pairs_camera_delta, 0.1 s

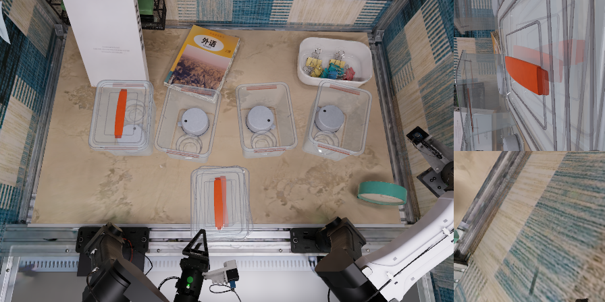R 480 36 626, 42 -10 90, 64 -67 -37, 61. L -65 238 772, 21 -78 59, -2 60 80, 62. Camera 877, 3 -29 -96

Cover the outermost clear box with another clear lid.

R: position x=+0 y=+0 z=+0 rotation rx=+0.1 ry=+0.0 rz=+0.0 grip=+1 | L: grip=-4
